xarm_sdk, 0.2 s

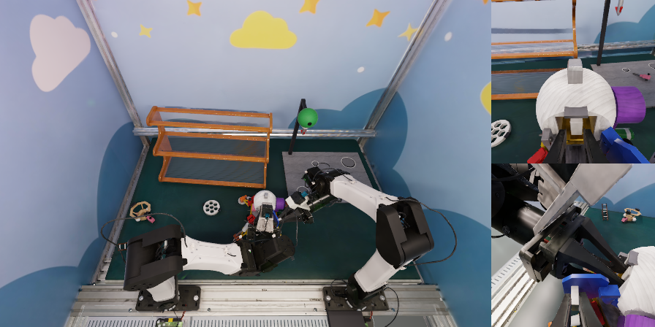R 200 -60 185, -36 87 -34, 92 38 0, 6. L 228 -5 176, 97 -8 -21, -9 -100 -2, 19. Camera -138 74 882, 64 -2 -77, 0 -100 2
right.set_servo_cartesian([200.4, -60.4, 185.1, 179.6, -70.1, 112.8])
right.set_gripper_position(59)
left.set_servo_cartesian([228.4, -4.6, 176.3, -175.8, -77.8, -9.2])
left.set_gripper_position(173)

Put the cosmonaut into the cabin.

right.set_servo_cartesian([200.2, -60.5, 184.9, 179.8, -70.0, 112.5])
right.set_gripper_position(0)
left.set_servo_cartesian([208.4, 1.1, 179.7, -176.3, -78.3, -7.4])
left.set_gripper_position(169)
